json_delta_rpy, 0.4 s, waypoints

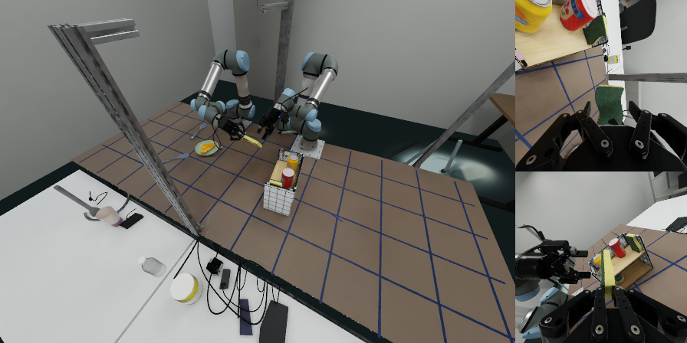R 502 67 336, -7 93 -37, 81 -17 -57, 14. L 473 145 356, 80 -17 -58, 55 -18 81, 80. Camera 1221 500 955, -60 -30 -74, -45 89 1

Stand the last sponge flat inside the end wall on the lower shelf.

{"right": {"position": {"x": 0.0, "y": -0.1, "z": 0.0}, "grip": 0.00}, "left": {"position": {"x": 57.4, "y": 113.1, "z": 42.5}, "rotation": {"roll": 0.5, "pitch": 1.4, "yaw": -0.4}}}
